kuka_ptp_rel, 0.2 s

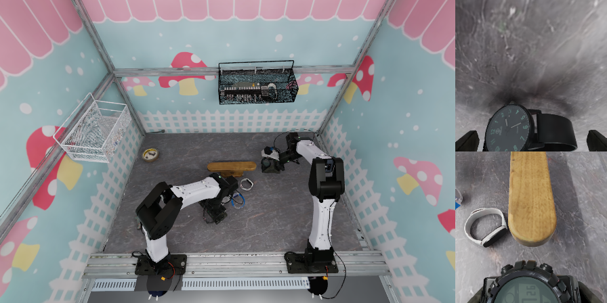R joints 1 129 101 -60 -51 -86, 435 -164 76, 1 77 -64, 100 -1 -1, 70. L joints -48 106 69 -65 -6 0, 199 114 32, -7 21 -97, -74 -67 -9, 92. Camera -112 34 888, 62 0 -78, -1 -100 0

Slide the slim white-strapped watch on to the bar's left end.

R: GRIP(60.0)
L: PTP_REL {A1 0.06, A2 -0.05, A3 0.01, A4 -0.02, A5 -0.01, A6 0.06}
L: GRIP(93.3)
